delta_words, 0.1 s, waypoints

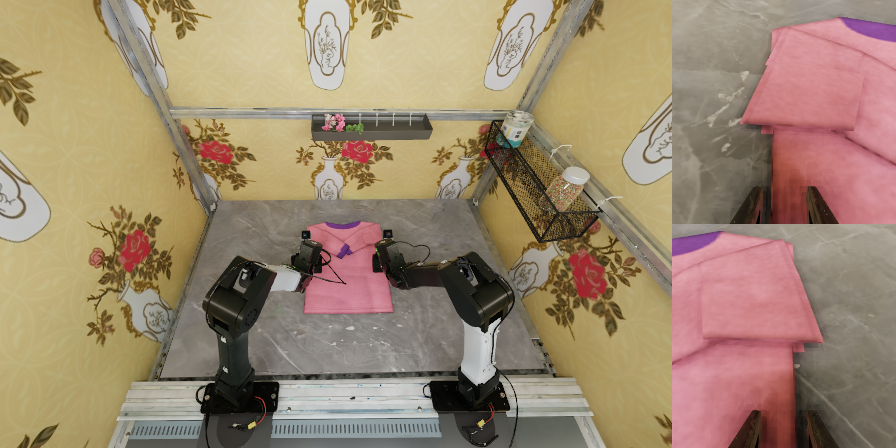R 173 859 566, -2 66 75, 100 0 3, 29. L -103 853 557, -2 65 76, 100 0 3, 28. Camera 877, 0 77 64, 100 0 0

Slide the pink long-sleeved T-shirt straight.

R down 5 away 5 ccw 1 close 10 L left 4 down 9 away 3 ccw 1 tipleft 1 close 10
